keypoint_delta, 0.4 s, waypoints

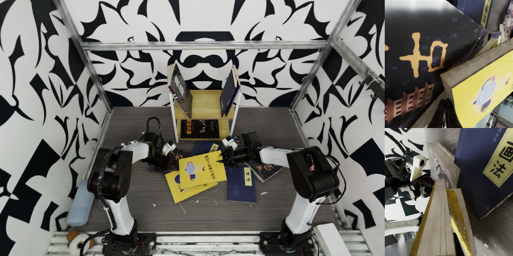R 115 802 441, -92 39 -2, 39 92 -2, 11. L -69 849 428, 73 68 -1, 67 -72 -15, 0. Camera 891, 0 78 62, 100 0 0

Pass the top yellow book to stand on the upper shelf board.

R505475498501500507490480507 L494488499502497500502497500
